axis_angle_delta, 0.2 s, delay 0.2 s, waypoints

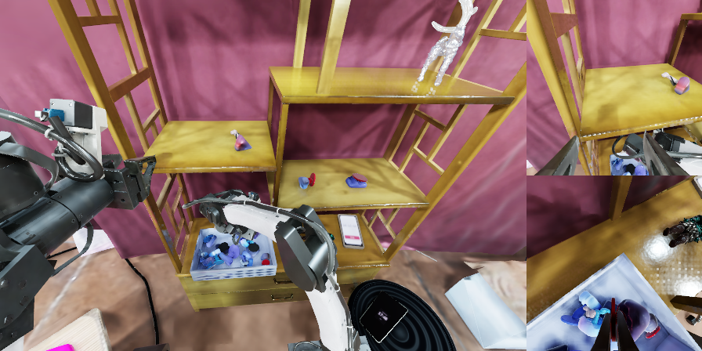R 368 -18 118, 46 -45 -76, -55 -82 14, 4. L 224 196 513, 97 -17 -15, -17 -98 0, 57. Camera -86 1 724, 77 -8 -63, -8 -100 3

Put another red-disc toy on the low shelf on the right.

right position: -5.3 -0.5 0.0; rotation: -0.45 -0.89 -0.08 5.2; gripper: 0.0
left position: 0.0 -0.1 0.0; rotation: 0.40 0.27 -0.88 0.1; gripper: 5.7
